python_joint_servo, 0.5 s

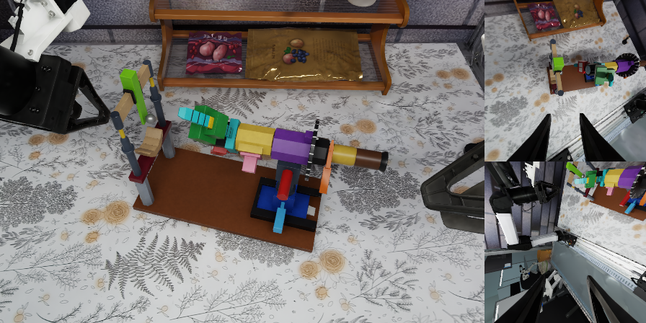R joints 28 58 98 -91 -42 34, 85 -132 389, 9 81 -58, 20 -58 -79, 60. L joints -17 74 84 -69 15 -1, 277 173 268, 40 -39 -83, -40 -89 23, 43. Camera -30 4 590, 59 -2 -81, -2 -100 1
right.servo_j([0.487, 1.013, 1.709, -1.590, -0.737, 0.589])
right.gripper.move(0.060)
left.servo_j([-0.301, 1.299, 1.468, -1.197, 0.266, -0.021])
left.gripper.move(0.043)

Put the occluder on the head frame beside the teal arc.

right.servo_j([0.476, 1.044, 1.727, -1.604, -0.722, 0.596])
